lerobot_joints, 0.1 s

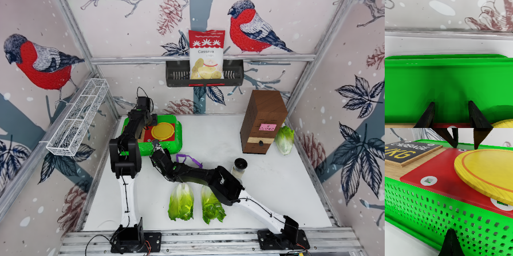R joints 60 161 131 8 33 12, 437 266 47, 86 40 -32, 43 -90 0, 0. L joints 0 132 118 -39 0 -2, 596 309 114, 59 2 -81, 3 -100 0, 40. Camera -130 67 884, 66 0 -75, -2 -100 -1
{"right_j1.pos": 59.9, "right_j2.pos": 161.3, "right_j3.pos": 131.4, "right_j4.pos": 7.8, "right_j5.pos": 32.6, "right_j6.pos": 12.2, "right_grip.pos": 0, "left_j1.pos": 0.3, "left_j2.pos": 132.3, "left_j3.pos": 118.4, "left_j4.pos": -39.2, "left_j5.pos": -0.4, "left_j6.pos": -1.8, "left_grip.pos": 43}

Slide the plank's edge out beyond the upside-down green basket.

{"right_j1.pos": 60.1, "right_j2.pos": 161.3, "right_j3.pos": 131.2, "right_j4.pos": 7.9, "right_j5.pos": 32.4, "right_j6.pos": 12.3, "right_grip.pos": 0, "left_j1.pos": 0.4, "left_j2.pos": 128.3, "left_j3.pos": 111.6, "left_j4.pos": -39.0, "left_j5.pos": -0.6, "left_j6.pos": -2.1, "left_grip.pos": 43}
